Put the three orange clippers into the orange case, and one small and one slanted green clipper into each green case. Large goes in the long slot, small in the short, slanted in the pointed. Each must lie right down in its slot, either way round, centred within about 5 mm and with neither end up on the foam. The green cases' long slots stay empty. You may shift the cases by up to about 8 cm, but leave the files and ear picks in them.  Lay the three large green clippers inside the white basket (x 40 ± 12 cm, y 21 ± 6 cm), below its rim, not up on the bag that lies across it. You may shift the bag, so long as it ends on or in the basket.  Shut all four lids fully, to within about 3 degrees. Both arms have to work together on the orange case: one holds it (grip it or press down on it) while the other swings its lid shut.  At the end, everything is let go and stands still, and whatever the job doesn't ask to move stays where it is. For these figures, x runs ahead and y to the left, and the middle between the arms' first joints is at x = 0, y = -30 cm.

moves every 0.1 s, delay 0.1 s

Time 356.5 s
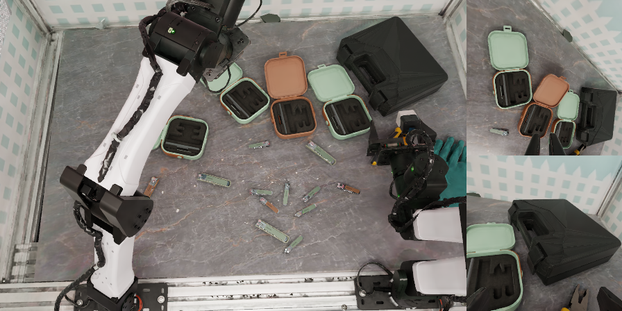C568 R586695349501519598598481503091 L491651365515579559573451548009

L445460501513501512500
L445459499513501513500
L444460496512500514500
L443460493512500515500
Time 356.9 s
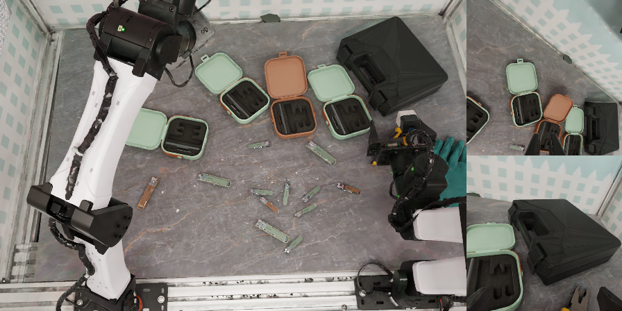C568 R586695349501519598598481503091 L477641365509574566577453543009

L442461490511499516500
L442461487511499516500
L443461483511499517500
L443462481511498517500
